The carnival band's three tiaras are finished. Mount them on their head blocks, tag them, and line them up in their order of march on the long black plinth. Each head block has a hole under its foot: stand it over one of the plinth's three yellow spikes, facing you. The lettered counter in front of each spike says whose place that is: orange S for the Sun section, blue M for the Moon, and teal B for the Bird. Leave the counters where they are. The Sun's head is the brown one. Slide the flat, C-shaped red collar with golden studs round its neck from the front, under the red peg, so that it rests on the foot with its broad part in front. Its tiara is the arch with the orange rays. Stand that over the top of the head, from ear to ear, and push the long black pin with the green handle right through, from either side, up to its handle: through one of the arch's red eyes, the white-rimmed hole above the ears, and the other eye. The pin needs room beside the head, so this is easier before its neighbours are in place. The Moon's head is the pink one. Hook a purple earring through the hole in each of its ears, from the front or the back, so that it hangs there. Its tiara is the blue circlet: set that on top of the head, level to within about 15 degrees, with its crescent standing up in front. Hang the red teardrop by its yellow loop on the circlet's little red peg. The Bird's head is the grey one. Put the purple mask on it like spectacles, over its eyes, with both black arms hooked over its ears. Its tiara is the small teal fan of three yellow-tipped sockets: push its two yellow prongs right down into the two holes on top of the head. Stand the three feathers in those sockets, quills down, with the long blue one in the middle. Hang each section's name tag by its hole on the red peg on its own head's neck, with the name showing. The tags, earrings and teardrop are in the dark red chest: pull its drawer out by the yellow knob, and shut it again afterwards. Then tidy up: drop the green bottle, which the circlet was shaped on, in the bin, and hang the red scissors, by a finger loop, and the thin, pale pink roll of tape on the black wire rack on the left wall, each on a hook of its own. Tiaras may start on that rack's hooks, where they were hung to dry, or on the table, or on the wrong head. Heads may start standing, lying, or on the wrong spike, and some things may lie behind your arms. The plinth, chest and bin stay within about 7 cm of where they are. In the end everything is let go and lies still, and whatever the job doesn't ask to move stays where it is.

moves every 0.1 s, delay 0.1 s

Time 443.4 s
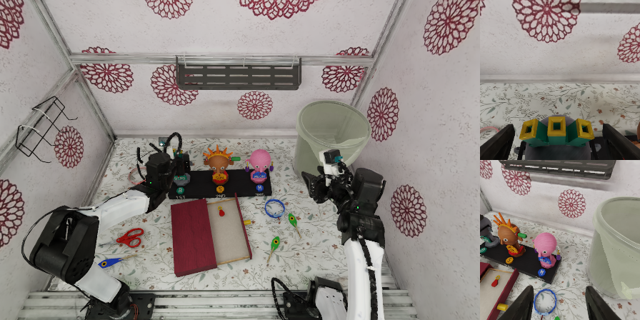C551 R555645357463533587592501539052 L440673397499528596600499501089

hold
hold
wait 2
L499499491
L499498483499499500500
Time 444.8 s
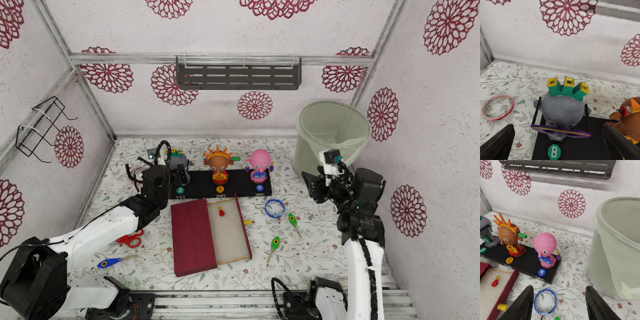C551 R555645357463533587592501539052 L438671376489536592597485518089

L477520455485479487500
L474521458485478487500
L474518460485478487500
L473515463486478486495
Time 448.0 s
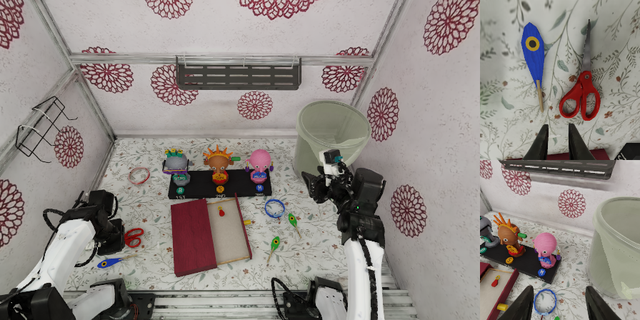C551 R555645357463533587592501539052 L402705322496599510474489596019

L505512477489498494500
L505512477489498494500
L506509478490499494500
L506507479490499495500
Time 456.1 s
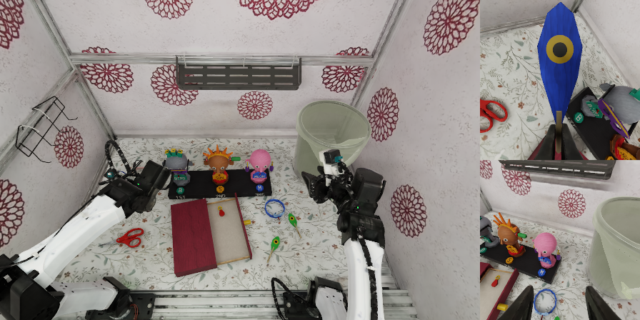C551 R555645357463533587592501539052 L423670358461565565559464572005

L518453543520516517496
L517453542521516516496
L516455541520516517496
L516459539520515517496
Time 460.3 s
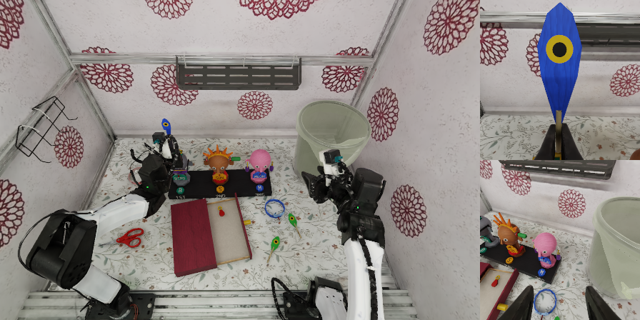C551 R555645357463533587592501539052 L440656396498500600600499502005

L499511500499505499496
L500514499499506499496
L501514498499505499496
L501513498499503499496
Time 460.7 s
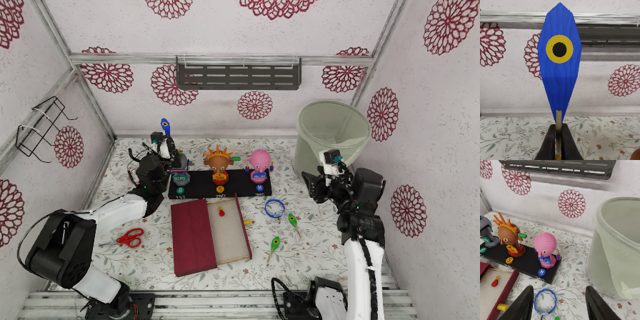C551 R555645357463533587592501539052 L439656397502500600600499498005

L502511499
L501510499
L501512499
L501513499497502500496
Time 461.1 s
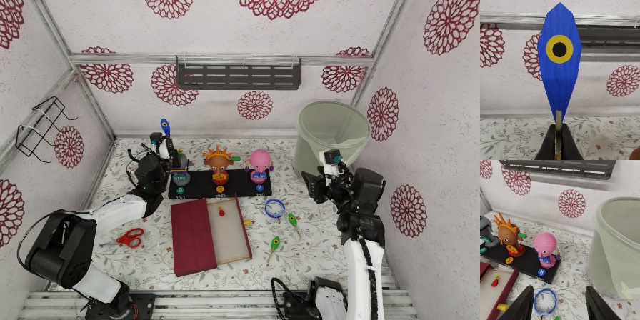C551 R555645357463533587592501539052 L439656397503498600600499497005

L501512499
L500509500
L500506501
L499504501
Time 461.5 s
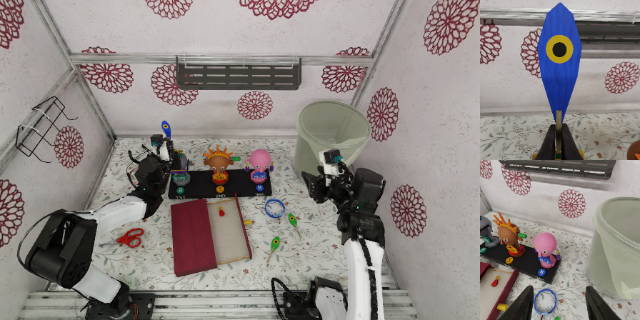C551 R555645357463533587592501539052 L440658396504500600600499496005

L500504501
L500504501
L500503501
L500503501
L500503501
L500503501
L500503501
L500502500
hold
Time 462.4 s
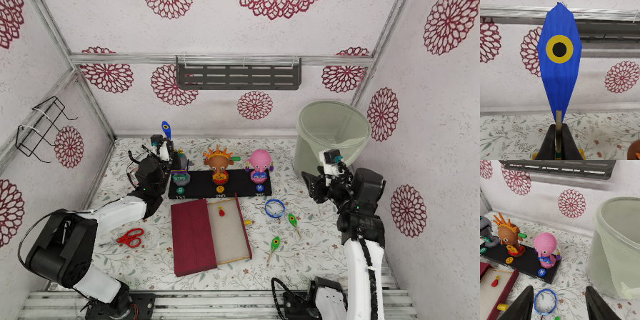C551 R555645357463533587592501539052 L440659396504501600600498496005

hold
hold
hold
hold
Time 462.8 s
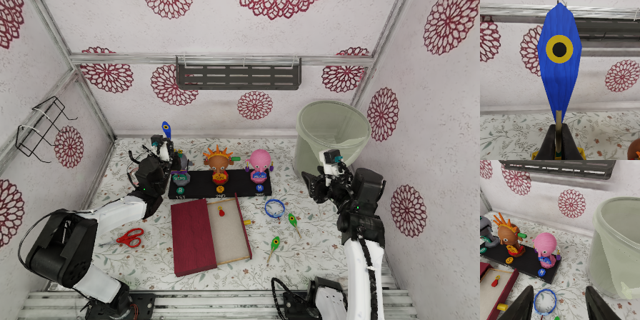C551 R555645357463533587592501539052 L440659396504501600600499496005

hold
L499501500
L498503500500502500496
L499505500501497500496
L500506500502493499496
L503506500502496499496
L504506499502500499496
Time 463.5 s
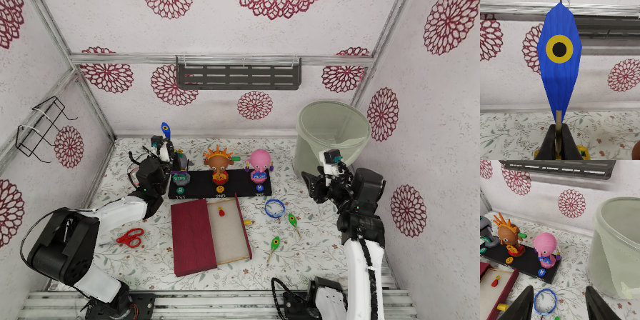C551 R555645357463533587592501539052 L440661397502501600600499498005

L501507499
L500505499502502500496
L500504500
hold
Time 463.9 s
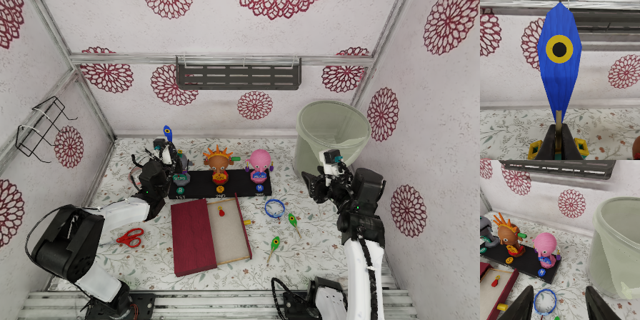C551 R555645357463533587592501539052 L440664396502502600600499498005

hold
L500497500
L500497500
L500497500
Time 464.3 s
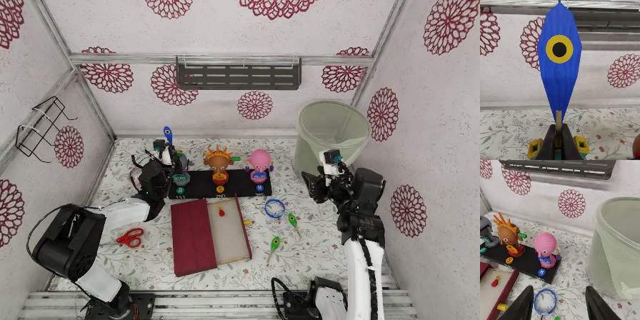C551 R555645357463533587592501539052 L440664396503501600600499497005

hold
hold
hold
hold
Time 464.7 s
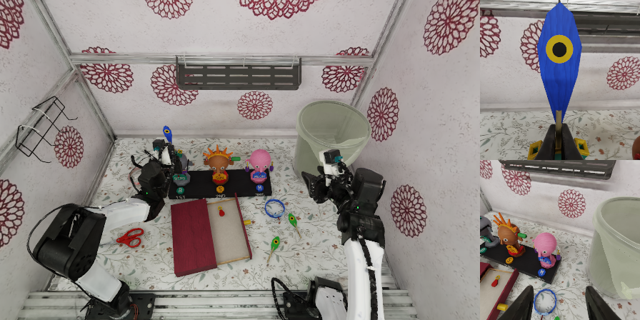C551 R555645357463533587592501539052 L440664396503500600600498497005

hold
hold
L500501500499501500526
L500501500499501500526
L501501500499500500519
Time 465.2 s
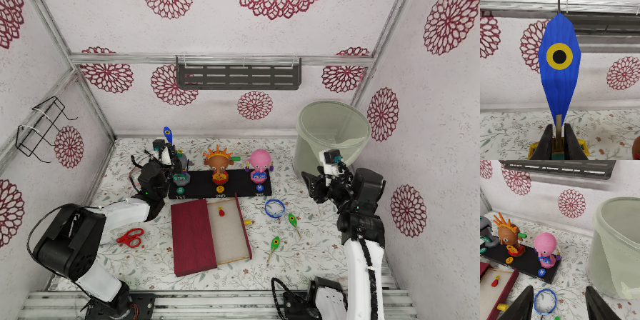C551 R555645357463533587592501539052 L439664397504500600600499496029

hold
hold
hold
hold
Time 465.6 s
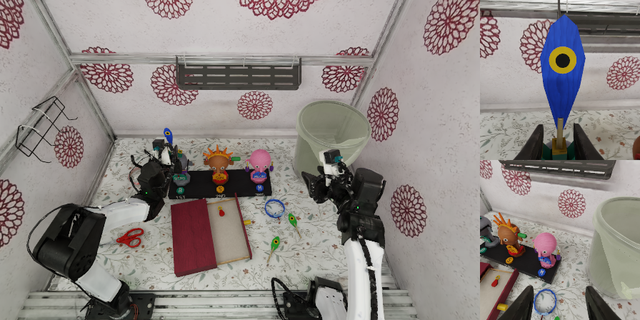C551 R555645357463533587592501539052 L439664397504500600600499496029

hold
hold
hold
L499498500
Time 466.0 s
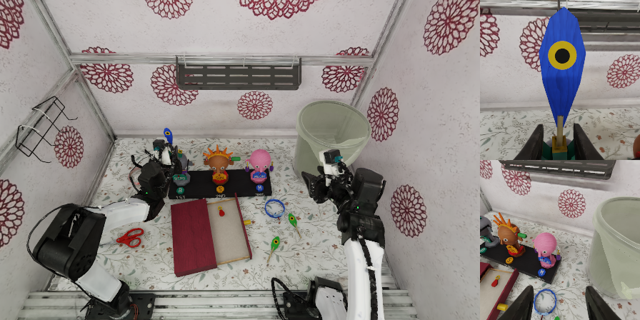C551 R555645357463533587592501539052 L439665397504501600600499496029

L499498500
L499498500
L500497500
L500498500
L499498500
L499498500
L500498500
L500498500
R500512497492500497500 L499498492
R500524494485501495500 L499499484
R502533492478502492500 L500503473498501500500
R502539490475502491500 L501504467496503501500
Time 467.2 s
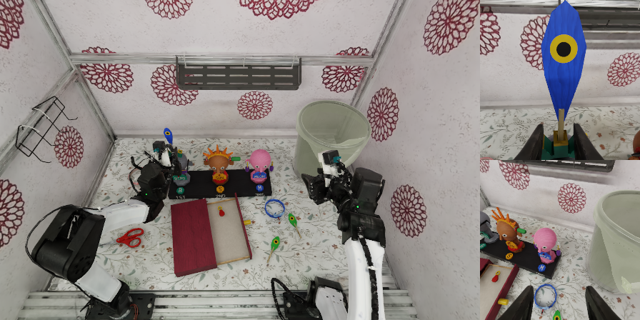C551 R555648356464542584592501538052 L439666393504503600600500496029

R503541489475503491500 L497503461493506501500
R504540488477503491500 L493505458489509503500
R504534488480503492500 L493509460487511503500
R504529489482502492493 L491508462485514504500
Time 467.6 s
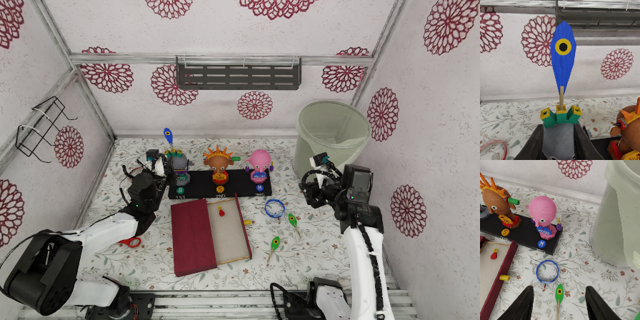C551 R556660355470563572593504536052 L437662380509506599600500491029

R504529489482502492493 L488511464482516504500
R503528489483502493500 L487513464480517504500
R503529489482502493487 L488510464481518504500
R503528489482502493487 L490505465482519503500
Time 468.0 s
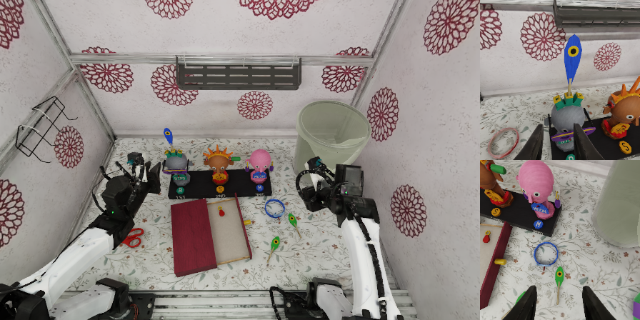C551 R556669353475576561594503534041 L429659370518517597598499481029

R503528489482502493493 L490497466484520503500
R503528488482502493493 L490490466486519502500
R503528488482502493493 L490488466487519502500
R503527488482503493495 L492490468488518502500
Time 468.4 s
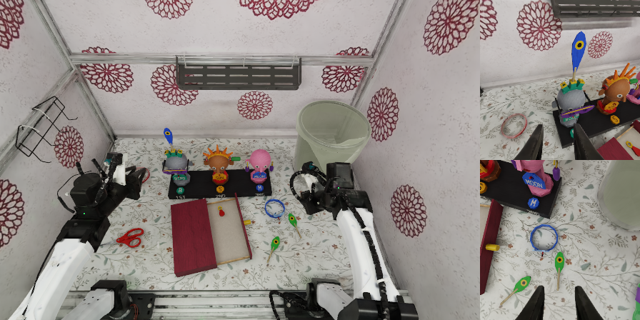C551 R556677351481586547594503533028 L419653362527527592596498472029

R503531487480503492492 L491489474491514502500
R504536486477504491493 L491488480494511502500
R504541485475504490500 L498493486496509501500
R505542484475504490500 L505498491497508501500
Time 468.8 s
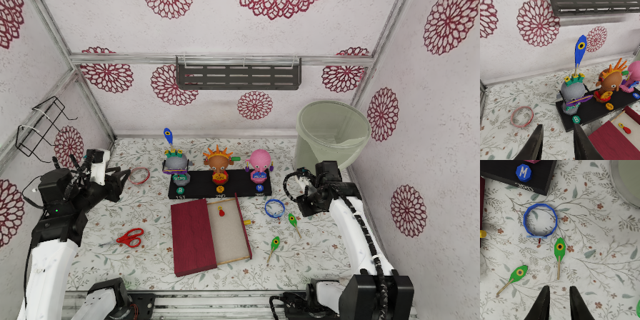C551 R556689349488595529595502532021 L412647356530532590595499468029

R504529486482504493500 L509504495497507500500
R504526486484503494500 L508504497498506500500
R504524487485503494500 L507501498499505500500
R503527486484502494500 L506500499500504500500
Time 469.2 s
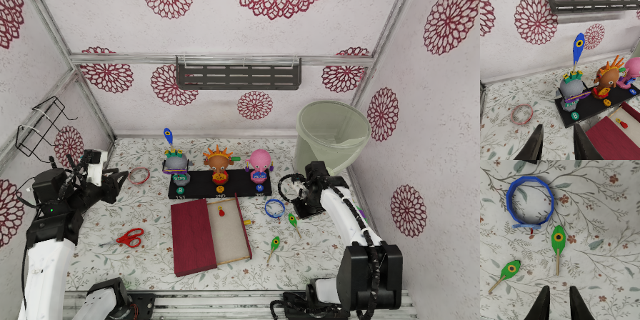C551 R557697348495599515596500529021 L413648355533534588594498465029

R502525485485502495500 L505499499500503500500
R502518486489502496500 L504498499
R502515486490501497500 L502498500
R502515486490501497500
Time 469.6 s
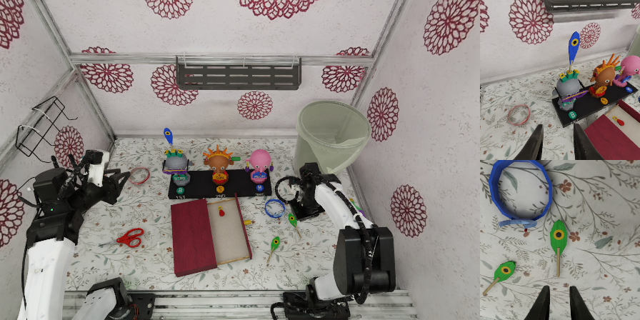C551 R557702348498600508596500528021 L414648355536534587593498463029

R501516486490501497500
R501516486490500497500
R500516486490500498500
R501516485490500498500
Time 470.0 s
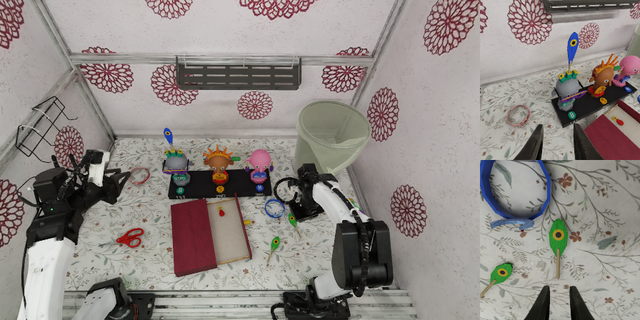C551 R557705348499600504596500528021 L414648355536534587593498462029

R501514485491501498500
R501510485492501498500
R501508486493500498500
R501507486493500498500
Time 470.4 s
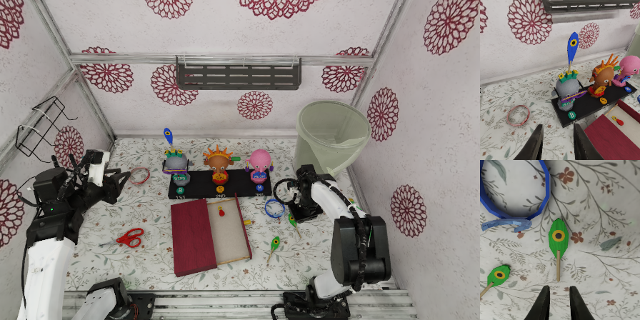C551 R557707347499600502596500528021 L414648355536534587593498462029

R501507486493500498500
R501507486493500498500
R501506487493500499500
R501503490495500499500
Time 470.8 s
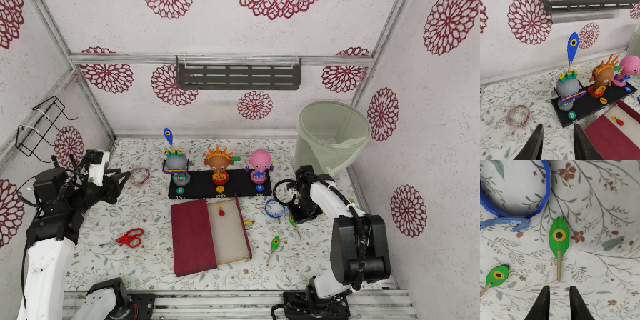C551 R557708346500600500596500528021 L414648355536534587593498462029

R501501493497500499500
R501500495
R500500497
hold
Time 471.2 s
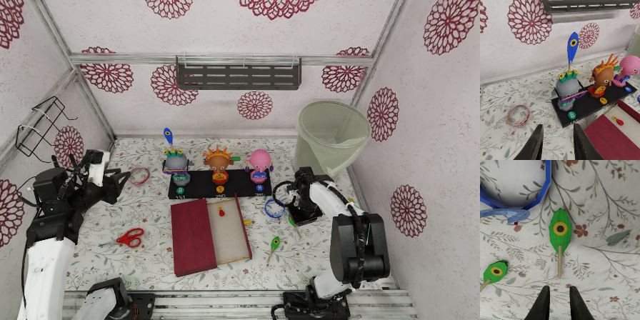C551 R557709344501600497596500528021 L414648355536534587593498462029

hold
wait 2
R500510503501500501500
R500518505502501501500
R500522508503501501500
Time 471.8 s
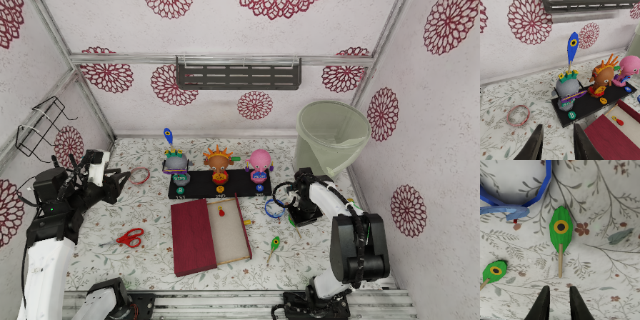C551 R557711343501600496596500528021 L414648355536534587593498462029

R500521509503501501500
R500517510504500501500
R500514509504500501500
R500511508503500501500
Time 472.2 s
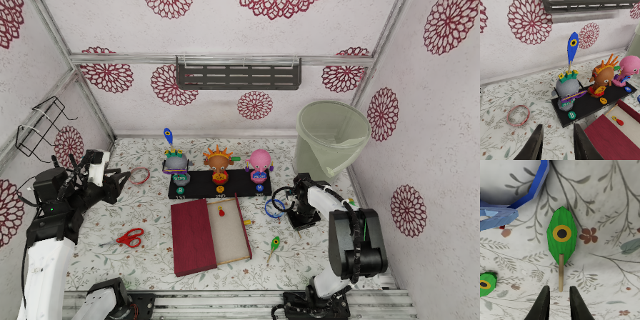C551 R557717343501600496596500528021 L414648355536534587593498462029

R500510507
R501510505501501501500
R501511503
R501511503
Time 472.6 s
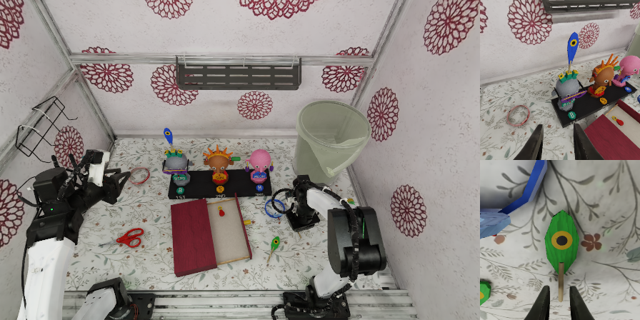C551 R557720343501600496596500528021 L414648355536534587593498462029

R500508503
R500505505
R500503506
R500502505
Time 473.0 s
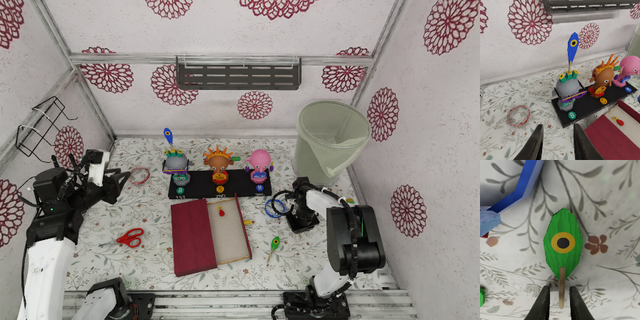C551 R557721343501600496596500528021 L414648355536534587593498463029

R500502504
R500502504
R500502503
R500501502500500501480
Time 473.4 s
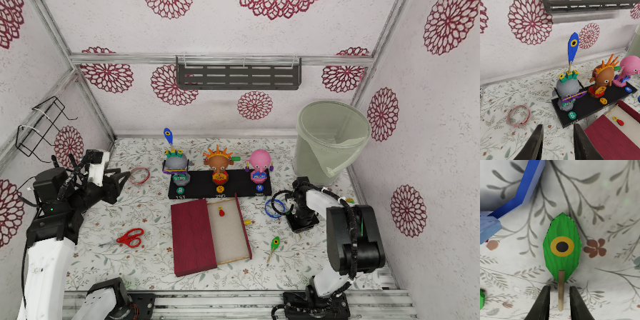C551 R557721344501600497596500528021 L414648355536534587593498463029

R501500502500500500480
R501500501500500500494
hold
hold
